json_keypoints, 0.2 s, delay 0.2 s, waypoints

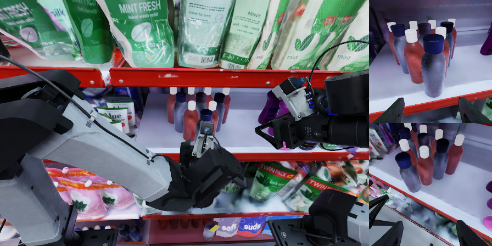R 197 -201 552, 74 36 -57, 45 -89 0, 70. L 213 -31 471, 96 -19 -22, -20 -98 -2, 70. Camera -116 53 831, 76 -6 -64, -6 -100 3
{"right": {"points": [109.1, -245.0, 620.1, 177.2, -161.0, 551.4, 217.4, -241.5, 551.8]}, "left": {"points": [97.9, -7.6, 496.7, 203.6, -74.7, 469.6, 221.8, 13.5, 471.7]}}

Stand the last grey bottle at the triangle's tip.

{"right": {"points": [108.7, -244.8, 620.7, 177.0, -161.1, 552.2, 216.7, -240.5, 552.3]}, "left": {"points": [95.0, -7.1, 505.2, 200.5, -75.0, 479.7, 219.0, 12.3, 479.5]}}
